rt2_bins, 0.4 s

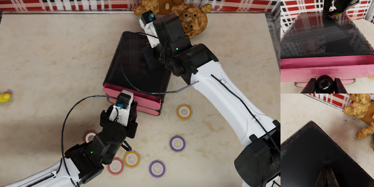R 476 -33 197, 59 33 -74, 49 -87 0, 0. L 312 34 153, 87 -35 -36, -38 -93 -1, 29. Camera 52 12 885, 37 -2 -93, -2 -100 1

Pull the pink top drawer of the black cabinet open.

0 128 128 128 128 128 128 255 75 147 129 130 128 127 202
